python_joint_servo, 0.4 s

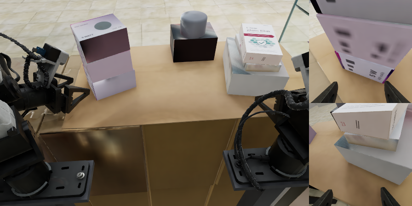R joints -81 89 17 -54 -59 -114, 151 -273 47, 81 42 -41, 34 -91 -25, 72. L joints 27 85 7 25 61 49, 248 201 41, 66 -64 -38, -70 -71 -2, 70. Camera -206 10 409, 71 -2 -70, -6 -100 -3
right.servo_j([-1.422, 1.549, 0.297, -0.946, -1.038, -1.990])
right.gripper.move(0.072)
left.servo_j([0.475, 1.477, 0.128, 0.441, 1.067, 0.860])
left.gripper.move(0.070)

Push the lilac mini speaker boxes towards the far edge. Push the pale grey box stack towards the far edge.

right.gripper.move(0.071)
left.servo_j([0.471, 1.524, 0.127, 0.502, 1.045, 0.918])
